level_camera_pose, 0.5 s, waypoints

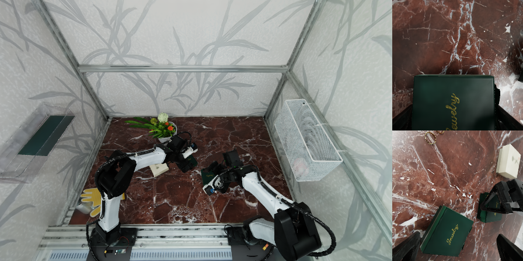R 74 805 350, -59 78 21, -53 -57 62, 95. L -50 874 484, 42 87 28, 55 0 -84, 95. Camera 905, 0 77 63, 100 0 0
R518701337441578521447443562095 L488719371542587528555500416095

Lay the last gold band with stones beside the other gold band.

L489711372543586529555500417095
